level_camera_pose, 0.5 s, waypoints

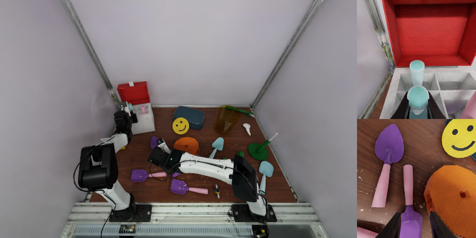R -56 692 309, -7 79 62, 88 -24 40, 37. L -324 610 572, -17 24 95, 98 0 18, 24. Camera 800, -1 77 64, 100 1 0
R486673327493579562588476540037 L419653393483524595598500518024

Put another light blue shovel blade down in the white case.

R486673327493579561588476541038 L419654393483526595598499518041
